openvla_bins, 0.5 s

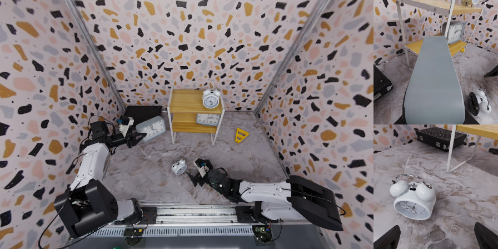R 42 240 699, -65 -24 72, 70 -57 43, 92. L -233 42 659, 78 -26 57, 61 51 -61, 42. Camera 791, 2 -64 -77

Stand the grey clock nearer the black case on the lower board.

91 161 134 135 138 137 255 129 103 169 123 140 137 71
